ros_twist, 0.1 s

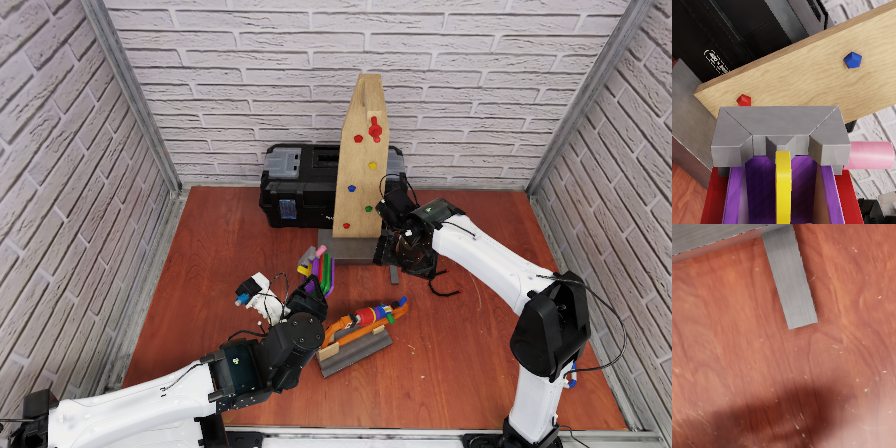R 356 -93 145, 24 2 -97, -26 -96 -8, 88. L 238 115 254, 95 -15 -26, 15 -53 84, 42. Camera -116 65 887, 63 -1 -78, 1 -100 1

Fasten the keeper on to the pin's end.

right_twist: {linear: {x: 0.016, y: -0.066, z: -0.046}, angular: {x: -0.10, y: -0.05, z: -0.71}}
right_gripper: {position: 0.089}
left_twist: {linear: {x: 0.000, y: 0.000, z: 0.000}, angular: {x: -0.31, y: 0.02, z: 0.10}}
left_gripper: {position: 0.000}
